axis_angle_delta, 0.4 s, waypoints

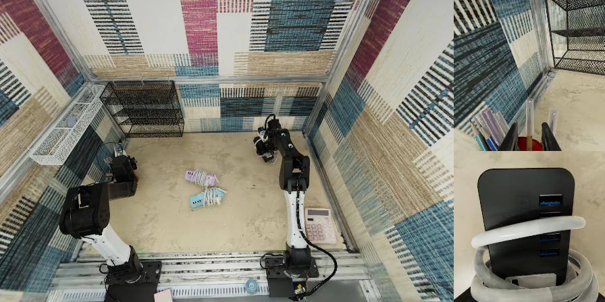R 582 -282 31, 37 14 -92, 33 -94 -1, 72. L 460 451 155, 80 56 -21, 51 -82 -25, 25. Camera -113 -55 890, 63 -1 -78, -3 -100 -1

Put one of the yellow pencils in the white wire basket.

right position: -1.3 -0.3 1.1; rotation: -0.38 0.88 -0.30 2.6; gripper: 9.3
left position: 2.4 1.6 0.0; rotation: 0.43 -0.59 -0.68 1.8; gripper: 2.4
